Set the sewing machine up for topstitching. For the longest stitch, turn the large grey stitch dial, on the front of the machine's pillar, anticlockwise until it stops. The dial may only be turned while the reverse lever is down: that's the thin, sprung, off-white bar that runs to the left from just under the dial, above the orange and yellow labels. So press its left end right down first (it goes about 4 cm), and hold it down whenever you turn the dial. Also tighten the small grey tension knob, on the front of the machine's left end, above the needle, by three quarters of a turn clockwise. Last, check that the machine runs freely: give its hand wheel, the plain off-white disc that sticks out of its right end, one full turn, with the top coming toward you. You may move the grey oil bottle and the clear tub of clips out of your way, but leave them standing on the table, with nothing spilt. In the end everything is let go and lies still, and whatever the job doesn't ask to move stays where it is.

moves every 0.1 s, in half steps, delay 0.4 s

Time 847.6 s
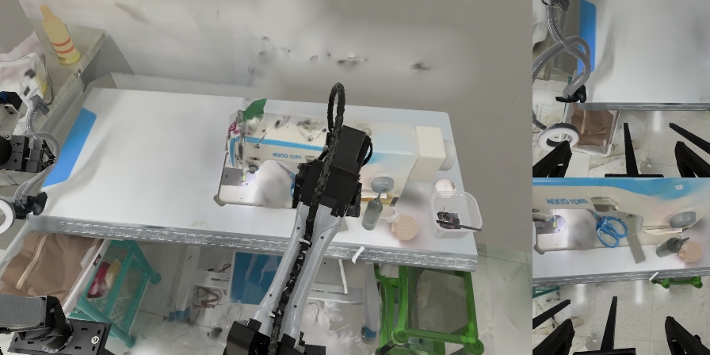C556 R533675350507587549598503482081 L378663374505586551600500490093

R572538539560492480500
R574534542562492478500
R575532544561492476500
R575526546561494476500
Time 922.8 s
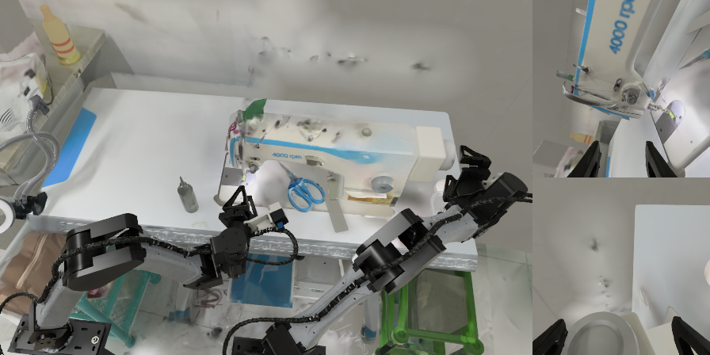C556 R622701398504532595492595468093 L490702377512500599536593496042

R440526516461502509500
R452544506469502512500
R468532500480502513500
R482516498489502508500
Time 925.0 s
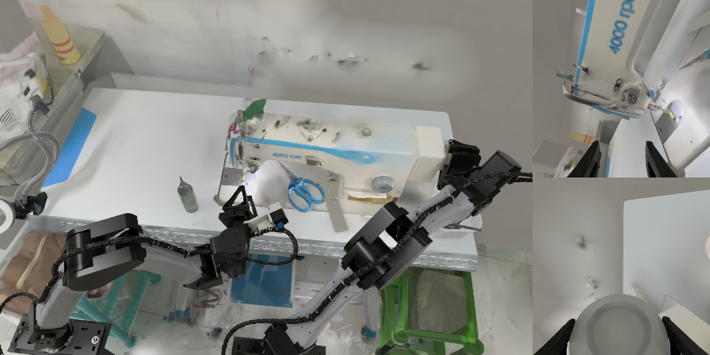C556 R614698401506530595494595470074 L490702377512500599536593496042

R496498499530494498490
R498500498514498500490
R498500498508498501490
R498502498506498499490
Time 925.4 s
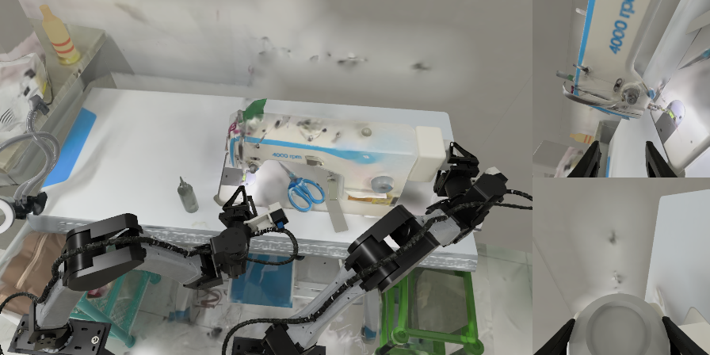C556 R614698401503504600496600496074 L490702377512500599536593496042

R498502498506500499490
hold
hold
hold
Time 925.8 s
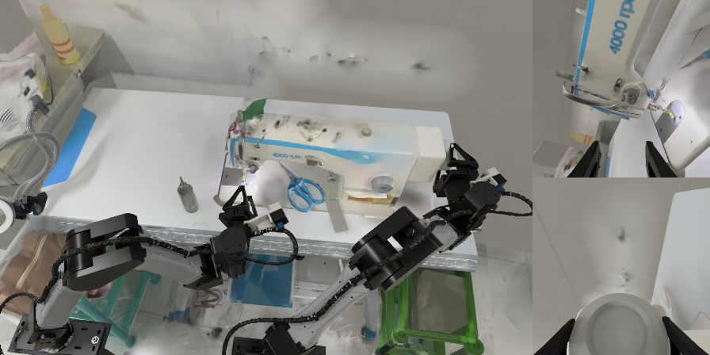C556 R614698401502500600497600500074 L490702377512500599536593496042

hold
hold
hold
hold
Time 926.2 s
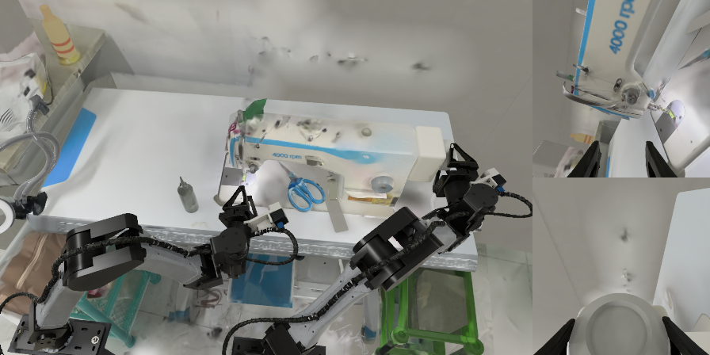C556 R614698401502498600497600502074 L490702377512500599536593496042

hold
R500502498498498500520
R500502498498498500520
R500500500500498500514
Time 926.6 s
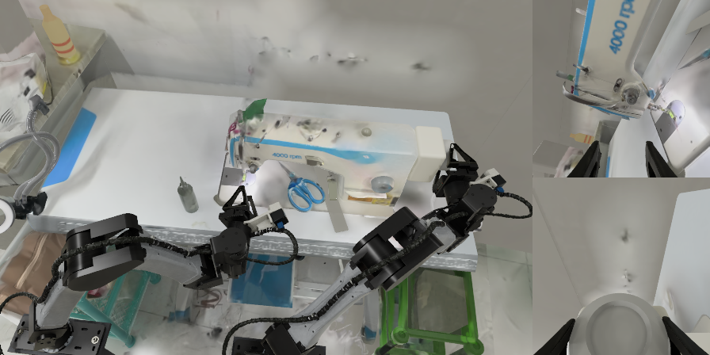C556 R614698401503498600497600502074 L490702377512500599536593496042

R502494500
R502492500
R502492500
R520492497497500496500
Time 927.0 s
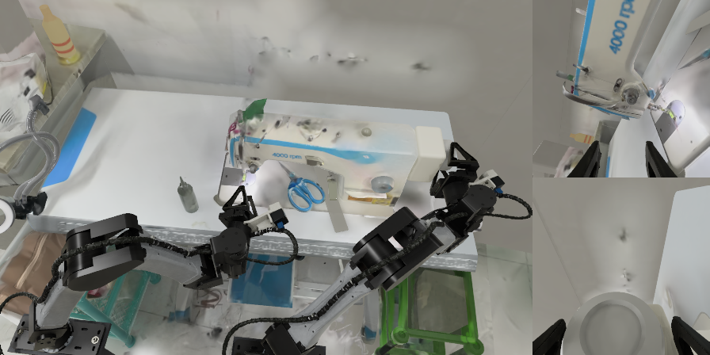C556 R613699401502499600495600501092 L490702377512500599536593496042

R538492497495502497500
R542492494486502498500
R541496486476504499500
R528502482466504501500
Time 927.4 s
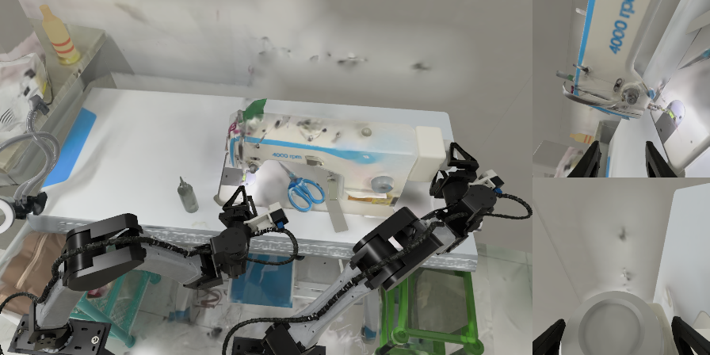C556 R614699401502499600495600501093 L490702377512500599536593496042

R514498482460502501500
R502484482456502500500
R497466480455504496500
R493454481453504494500
